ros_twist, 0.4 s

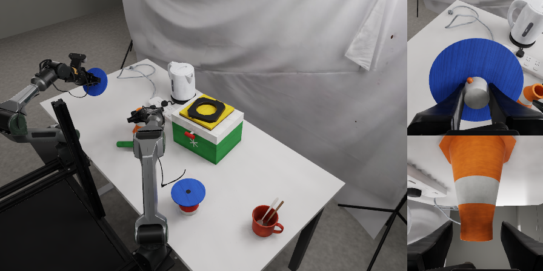R 326 249 118, 19 85 -50, -98 22 0, 61. L 199 405 270, 66 33 -67, 50 -86 7, 30. Camera -230 -798 1037, 49 55 -68, 75 -67 0

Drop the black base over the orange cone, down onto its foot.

right_twist: {linear: {x: -0.011, y: -0.042, z: 0.083}, angular: {x: -0.08, y: -0.38, z: 0.30}}
right_gripper: {position: 0.062}
left_twist: {linear: {x: 0.000, y: 0.000, z: 0.000}, angular: {x: 0.00, y: 0.00, z: 0.00}}
left_gripper: {position: 0.018}
